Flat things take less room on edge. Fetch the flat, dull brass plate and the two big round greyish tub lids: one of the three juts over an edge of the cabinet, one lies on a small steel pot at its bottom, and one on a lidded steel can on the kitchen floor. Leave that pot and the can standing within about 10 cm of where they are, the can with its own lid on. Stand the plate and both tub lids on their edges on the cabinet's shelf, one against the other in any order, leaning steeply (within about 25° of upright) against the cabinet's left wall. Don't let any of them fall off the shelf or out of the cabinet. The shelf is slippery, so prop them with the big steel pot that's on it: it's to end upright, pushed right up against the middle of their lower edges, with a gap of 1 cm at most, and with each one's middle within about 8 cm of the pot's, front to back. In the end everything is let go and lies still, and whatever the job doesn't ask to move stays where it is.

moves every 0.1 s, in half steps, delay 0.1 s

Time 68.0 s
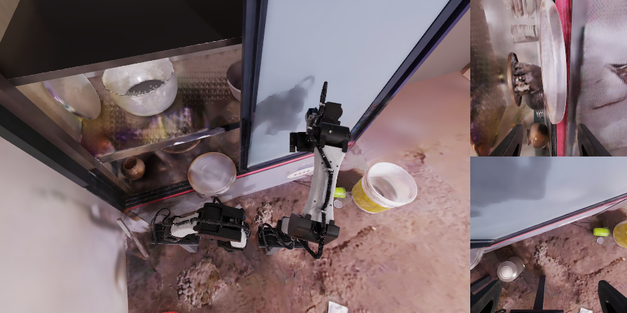C559 R560660360502587549600499498094 L473730331476517596500599483052

L508520546499502492500
L515518536500506488500
L521514533502506484500
L524510530503506480500
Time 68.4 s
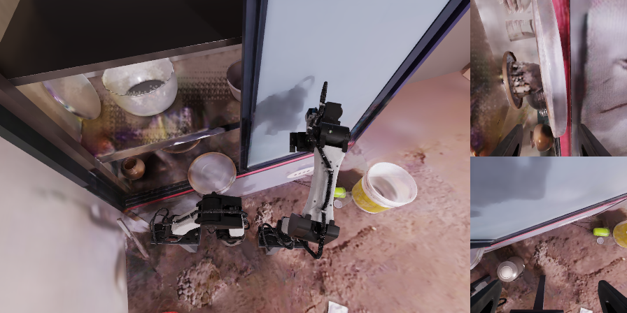C559 R560660360502587549600499498094 L470733338472516595495598481052

L524508528503506480500
L523504525503506480500
L525504524503506480500
L525504522505504480500
